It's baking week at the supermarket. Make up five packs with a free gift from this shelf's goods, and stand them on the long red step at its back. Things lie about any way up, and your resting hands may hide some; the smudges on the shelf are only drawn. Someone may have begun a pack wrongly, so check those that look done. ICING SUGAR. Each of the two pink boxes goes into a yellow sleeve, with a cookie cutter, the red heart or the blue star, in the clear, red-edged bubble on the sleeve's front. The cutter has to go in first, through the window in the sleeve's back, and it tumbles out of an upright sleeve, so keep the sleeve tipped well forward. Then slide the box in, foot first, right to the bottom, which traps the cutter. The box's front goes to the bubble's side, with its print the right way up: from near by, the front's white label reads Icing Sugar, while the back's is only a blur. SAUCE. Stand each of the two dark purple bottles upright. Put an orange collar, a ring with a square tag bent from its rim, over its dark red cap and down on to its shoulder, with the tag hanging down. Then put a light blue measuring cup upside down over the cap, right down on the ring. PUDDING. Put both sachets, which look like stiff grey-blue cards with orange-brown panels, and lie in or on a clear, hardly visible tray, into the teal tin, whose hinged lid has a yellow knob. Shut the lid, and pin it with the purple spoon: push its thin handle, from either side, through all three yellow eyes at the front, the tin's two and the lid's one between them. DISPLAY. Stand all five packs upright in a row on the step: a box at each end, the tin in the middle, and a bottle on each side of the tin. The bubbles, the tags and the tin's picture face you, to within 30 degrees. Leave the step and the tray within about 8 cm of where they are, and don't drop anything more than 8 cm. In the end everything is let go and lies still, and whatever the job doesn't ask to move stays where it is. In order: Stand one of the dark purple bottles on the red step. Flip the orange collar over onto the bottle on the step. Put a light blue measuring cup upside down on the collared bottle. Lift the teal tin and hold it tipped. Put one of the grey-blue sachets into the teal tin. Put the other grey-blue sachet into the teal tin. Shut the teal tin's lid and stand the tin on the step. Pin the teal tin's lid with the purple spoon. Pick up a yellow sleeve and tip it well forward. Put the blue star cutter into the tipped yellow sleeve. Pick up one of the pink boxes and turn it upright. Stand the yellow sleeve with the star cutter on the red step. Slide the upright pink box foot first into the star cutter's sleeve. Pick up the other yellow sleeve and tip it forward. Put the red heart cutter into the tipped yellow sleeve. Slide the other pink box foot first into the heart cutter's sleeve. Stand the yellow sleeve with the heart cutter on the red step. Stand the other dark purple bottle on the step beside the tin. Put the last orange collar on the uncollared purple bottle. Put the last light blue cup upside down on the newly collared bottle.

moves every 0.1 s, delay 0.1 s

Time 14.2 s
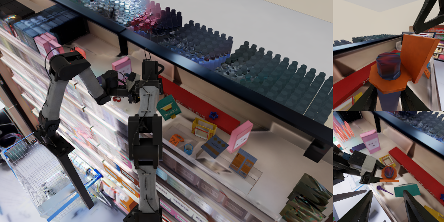C549 R481703455489567573599499516065 L483726467600506496496500400042

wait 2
R500501501
R502505506
R504508510499501500500
R504509509
R503508507
R502506506
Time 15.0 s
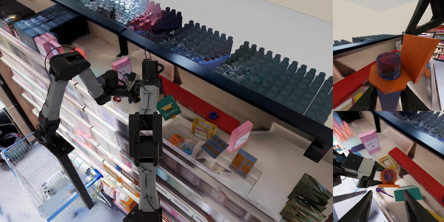C549 R481706458489568573599500516065 L483726467600506496496500400042

R501505506
R500506506
R500504504
R500504504
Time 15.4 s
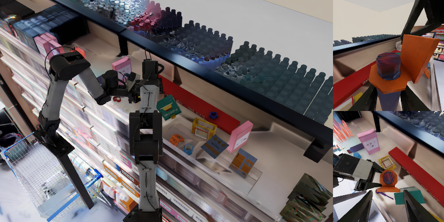C549 R480707460489568573599500516065 L483726467600506496496500400042

R501503505
R501503504
R501503502
R501502501
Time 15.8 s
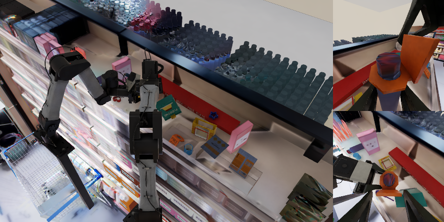C549 R480708461488568573599500516065 L483726467600506496496500400042

R502500501
R502500501
R502501500
R502501500
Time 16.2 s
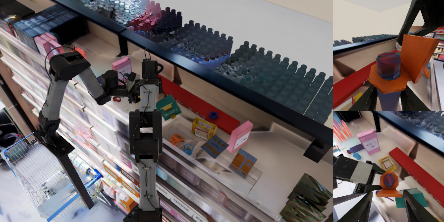C549 R480708462488568573599500516065 L483726467600506496496500400042

R502501500
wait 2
R502500500500500500460
R501500500500500500460
R501500500500500500460
R501500500500500500460
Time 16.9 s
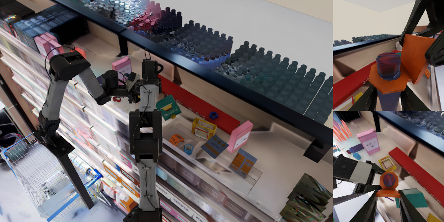C549 R480708462489568573599500515044 L483726467600506497497500400042

R501500500500500500460
R501500500500500500460
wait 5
R499499500
R499497500
R500495500
R500493500
R500494499
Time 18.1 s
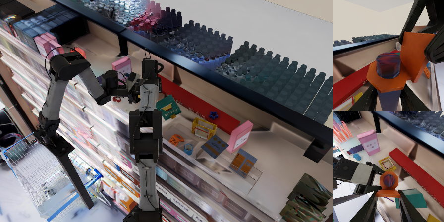C549 R480707462489567573599500515044 L483726467600506497497500400042

R500494499
R500494499
R500494498
R500496498
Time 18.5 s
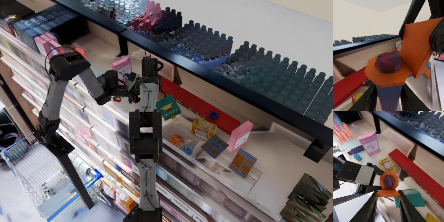C549 R480705462489567573599500515044 L483726467600506497497500400042

R500497498
R500498498
R499498498
R499498498
R500498498
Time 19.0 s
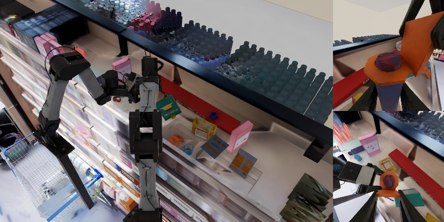C549 R480705462489568573599500515044 L483726467600506497497500400042

R500498499
R500497499
R500497500
hold
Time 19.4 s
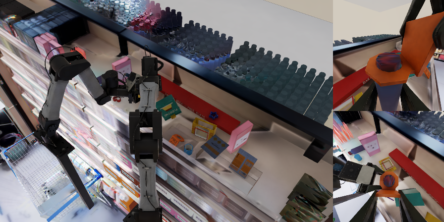C549 R480705462489568573599500515044 L483726467600506497497500400042

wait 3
R500497500
R499494500
R499491501
R499490501
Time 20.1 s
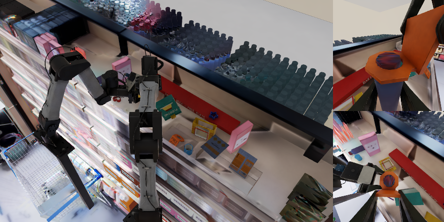C549 R480702462489568573599500515044 L483726467600506497497500400042

R499488501
R499488500
R499488500
R499489500
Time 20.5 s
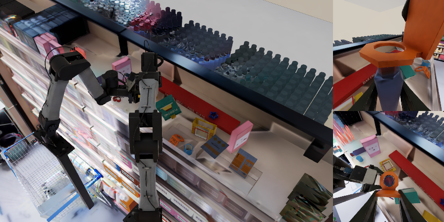C549 R480698462489568573599500515044 L483726467600506497497500400042

R498494500
R498497500
R498501500
hold
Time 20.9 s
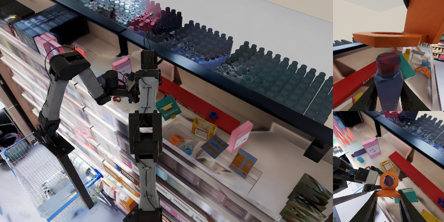C549 R480697462489568573599500515044 L483726467600506497497500400042

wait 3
R502496491
R505492482
R510485473501501499490
R514476465
R528461472503505499490 L499488501500497499490
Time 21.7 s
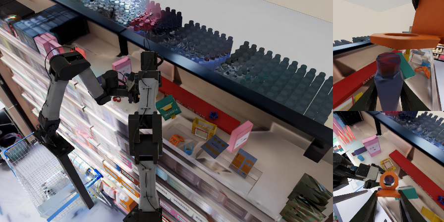C549 R480695457489568572599500515044 L483726467600506497497500400042

R543453482503508500490 L498476503501493499490
R552451491503510499490 L499453506500486498490
R552447495504510499490 L498429508501481497490
R535465498503507499490 L506434518501479497490
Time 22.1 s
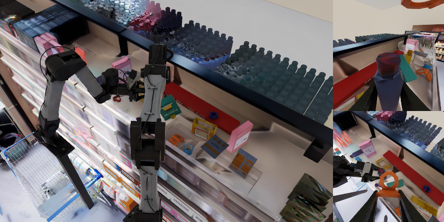C549 R494678451496567574600500505044 L484717467599509505505499400042

R522488501500503500490 L513451528501478497490
R512508501496501500490 L517471535499480499490
R509513502496501500490 L519486538499482500490
R508509501 L523493539499485499490
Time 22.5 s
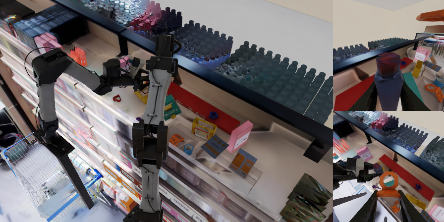C549 R498674451499567574600500502044 L489705475597507523523500403042

R507505500 L527503540499487500490
R506505500 L519509528498491501490
R506505500 L517510526498492501490
R506505500 L520508529499492500490
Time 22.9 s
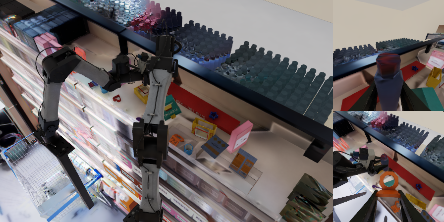C549 R499674451499567574600500502044 L497708486594508534534500406042

R506505500 L524508535499492499490
R504505500 L517507528499493499490
R502505501 L516511527499493500490
R500505501 L518512528499494500490
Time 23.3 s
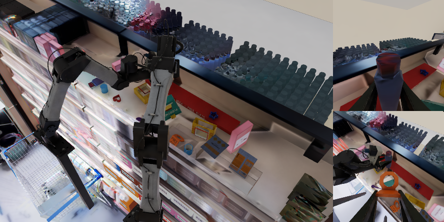C549 R500674451499567574600500501044 L505712494592508539539500408042

R500505500 L519512529499494499490
R500505500 L514511524499495500490
R500503500 L508513517499496500490
L505512512499497499490
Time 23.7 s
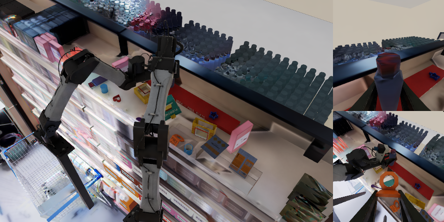C549 R500675451499568574600499501044 L510718499590510542542500409042

L503511510
L503509509
L502505508
L501502507
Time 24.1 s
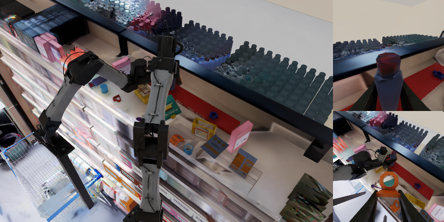C549 R500675451499568574600499501044 L511723500590510542542499409042

L500501506
L500502506
L500505506
L500503506
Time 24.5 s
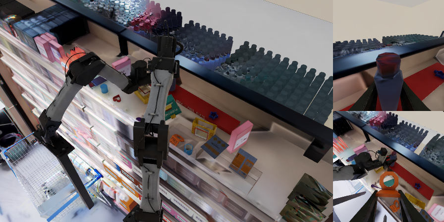C549 R500676451499568574600499501044 L511724500590509542542500409042

L500500506
L500496506
L500495506
L500495506
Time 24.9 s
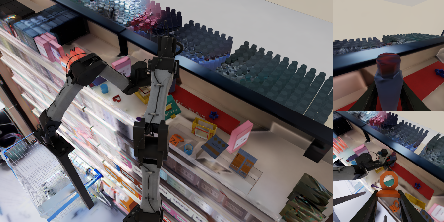C549 R500676451499568574600499501043 L511725501590510542543499410042

L499497505
L499499504
L498500503
L498501503
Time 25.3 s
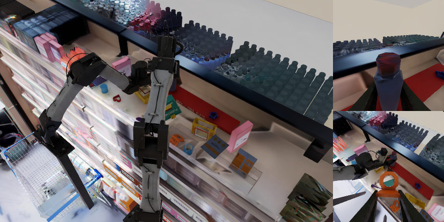C549 R500676451499568574600499501043 L511724501590509543543499410042

L499500502
hold
hold
hold
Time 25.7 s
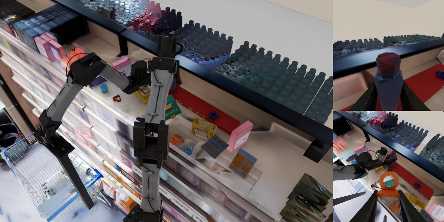C549 R500676451499568574600499501043 L511725502590508544544499410042

hold
L501501499
L501502499
L500505499501501500490
L500507499502502500490
L500508499
L500507500502501500490
L500504500
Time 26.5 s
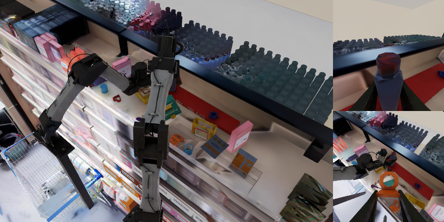C549 R500675451499567574600499501043 L511727502590507544544499410042

hold
hold
hold
hold
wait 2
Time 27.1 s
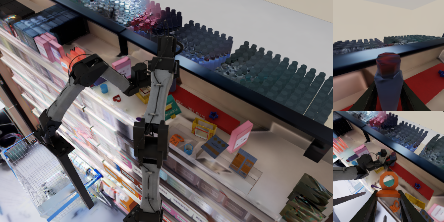C549 R500675451499567574600499501043 L511727502590506544544500410042

hold
hold
hold
L500501499499501500522
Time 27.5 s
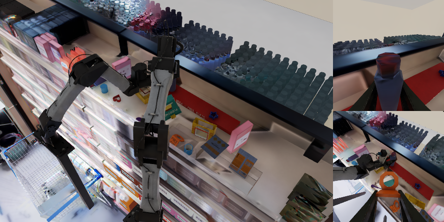C549 R500675451499567574600499501043 L511727502590506544544501410042

L500501499499501500522
L500501499499501500519
L498509498498500502500
L498510498498500503500
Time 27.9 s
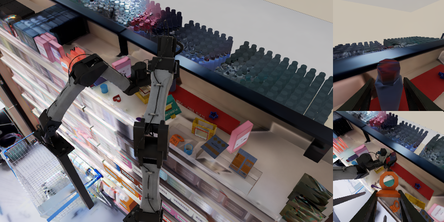C549 R500675451499567574600499501043 L511724503590504543543501410062

L498510498498500502500
L498510498498500502500
L498509498498500502500
L498509498
L498509498
L498507498
L499504499
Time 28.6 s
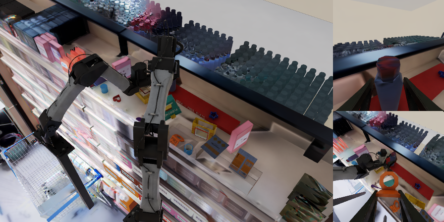C549 R500675451499567574600499501043 L511726502590505543543501410062

L500503499
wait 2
L499499500
L499496500
R500500498500499502490 L491491496
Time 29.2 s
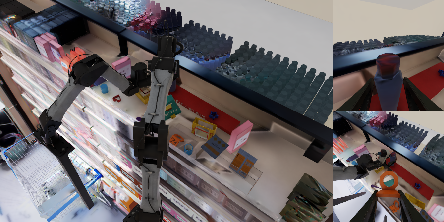C549 R500675451499567574600499501043 L511727502590507543543501410062

R500500497500499503490 L483484492
R507499490502499509490 L474472488
R512499482503499515490 L470451488503500494500
R512498479503499516490 L475444491504500492500
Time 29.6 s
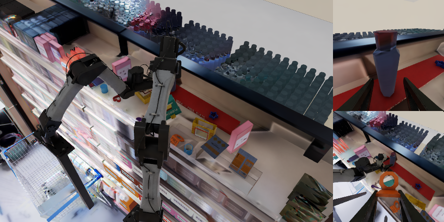C549 R504677451496567574600505501043 L502731498589514543543499410062

R507491477506500520490 L480445487499500489500
R502485479509499523490 L482452481492499487500
R498487480509500526490 L485455476486499484500
R496490483508500528490 L488453475482498481500
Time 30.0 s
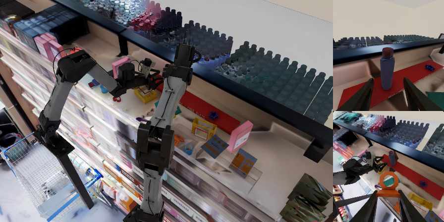C549 R511676446487560579597523498043 L495721493590510543544490411062

R490494487507500529490 L492451474481498479500
R487495489507499530490 L492452473480498478500
R486495490507500531490 L490454475479497478500
R486495489506500531490 L489455477478497479500
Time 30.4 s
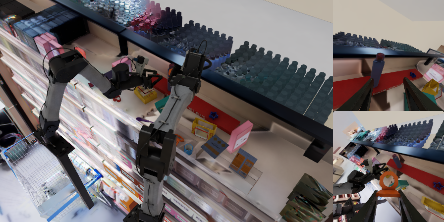C549 R512676446476547585588548499043 L492712484591503542540465416062

R486496489505500531490 L489455477478497479500
R486496489505500531490 L489454477479496479500
R487497489504500531490 L488455477479496479500
R488498489503500531490 L487456477479496479500
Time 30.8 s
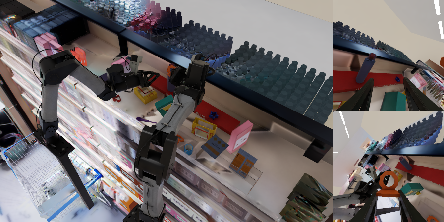C549 R511675446468531589572569502043 L490703475590498543534441427062

R490498489503501531490 L486457478478496479500
R490499489503501531490 L486458478478496479500
R489500491503501532490 L486460478477496479508
R489501493502501532490 L485462478477496480508
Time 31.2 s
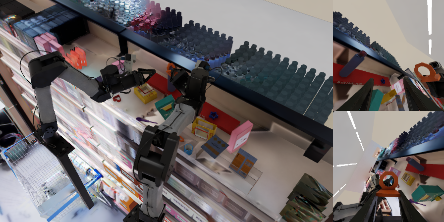C549 R510674447464510593549587510043 L487692466588492546521419445067

R487502497502501532490 L485463478477496480500
R485505501502501531490 L484463479477495480500
R480511509501502531490 L484464479477496480500
R476519517500501531490 L484466480478496481500
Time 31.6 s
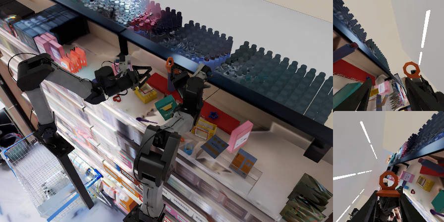C549 R507669448465489593527594522043 L484684457586489549508407465069

R482523515496501524490 L487473488484496485500
R486520513496502519490 L492477494488496488500
R487513510499502514490 L496481498491497491500
R483510509501502511490 L499480496492498492500
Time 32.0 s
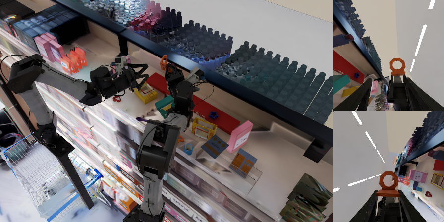C549 R503671452467482593512597523043 L483681454585489552501403477069

R484513508499501509490 L500475496494499491500
R490513505498501506490 L502471500497498491500
R495511501498501503490 L504469503500498492500
R496509499 L505472505501498493500
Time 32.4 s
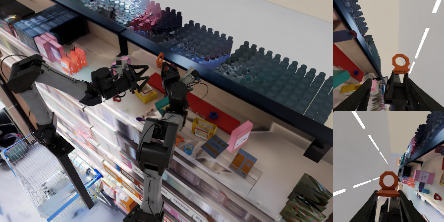C549 R500672454469480593507597524043 L483680454584489553499402482069

R495508498 L506478506501498495500
R494508498 L508482507501498496500
R494508498499499500490 L509485507501499497500
R494508498 L506485506501499497500
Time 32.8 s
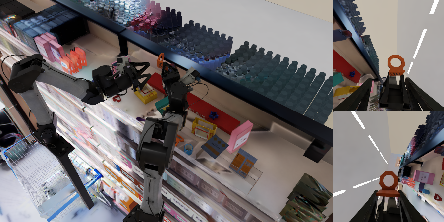C549 R500672454469479593507597524043 L485679455584488553498402482069

R494508498 L503484505501498497500
R494508498 L503484503501499496500
R494509498 L503483503501499496500
R495507499 L502483503501499496500
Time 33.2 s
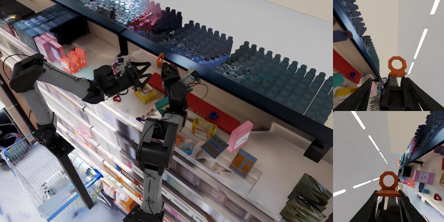C549 R499673454469480593506597523043 L486679455584489553499402482069

R496503499 L502483503501499496500
L501487503501499497500
L500493502
L500497502
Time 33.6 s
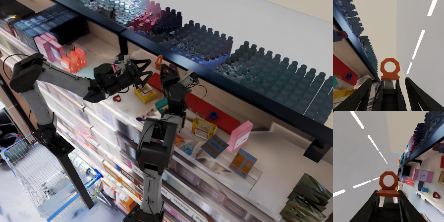C549 R498674453468481593506597522043 L486675456583486553496402481069

L500498501
hold
hold
hold
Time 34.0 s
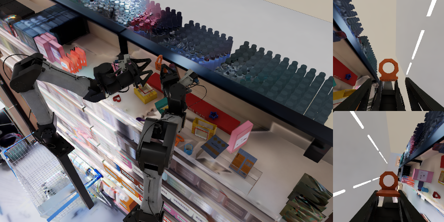C549 R498674453468481593506597522043 L487675456583485554495402481069

hold
L501500501
L502499502
L505499504500499500500
L509499506
L513500508
L514500509
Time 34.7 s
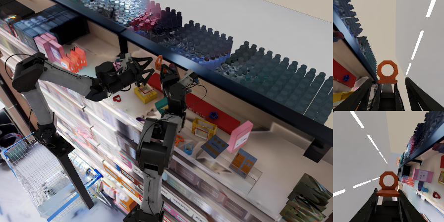C549 R498674453468481593506597522043 L490674458582485555495402481069

L511500507
L509500505
L509500503
L509501503
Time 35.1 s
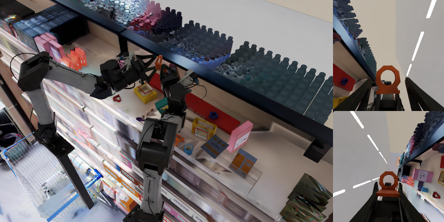C549 R498674453468481593506597522043 L493673461582485556495402481069

L509501503
L507501502
L507501502
L508502502
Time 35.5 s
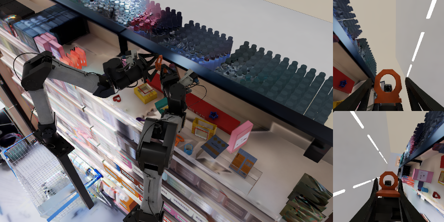C549 R498674453468481593506597522043 L494673462581485556495402480069

L507503500
L505503498
L503502497
L503502497
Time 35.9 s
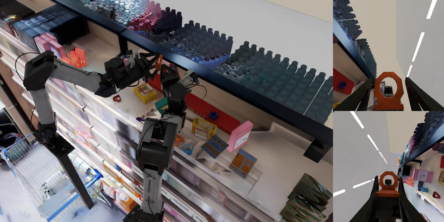C549 R498674453468481593506597522043 L495673463581485556495402480069

L503502496
L502501497
L502501498
hold
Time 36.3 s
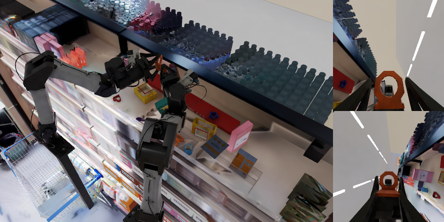C549 R498674453468481593506597522043 L496673462582485555496402481069

hold
hold
hold
L500501500499500500460
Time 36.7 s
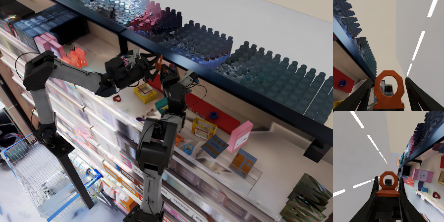C549 R498674453468481593506597522043 L496673462583485555495402481069

L500500500499500500460
L500499500500499500460
L499500500500499500460
L499500500500499500460
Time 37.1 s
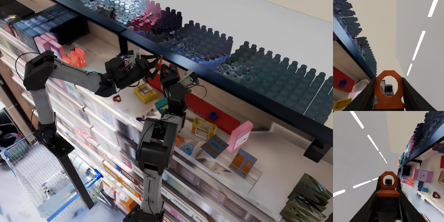C549 R498674453468481593506597522043 L496673462583486555496402481051

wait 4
R500499500500500500520
R500499500500500500520
R500499500500500500517
hold
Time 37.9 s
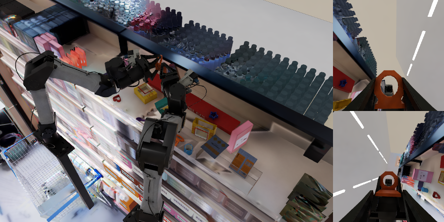C549 R498674453468481593506597522062 L496673462582486555496402481051

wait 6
R501500498
R501501496
R506506483499499500500
R510510470
R509508474
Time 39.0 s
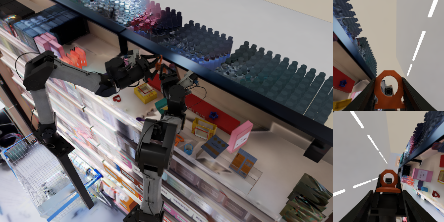C549 R499675448468481593507597522062 L496673462582486555496402481051

R514507471
R515509467
R513509474499499501500 L502501505501500503490
R509505486 L503502511502500505490
